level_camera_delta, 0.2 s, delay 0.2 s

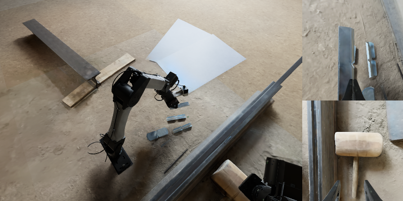R 335 578 43, 31 92 24, 64 -1 -77, 39. L 150 793 500, 50 86 -10, 26 -26 -93, 3. Camera 902, 0 82 57, 100 0 0

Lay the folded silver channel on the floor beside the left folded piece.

R500500500500500500501 L478562513499510501497
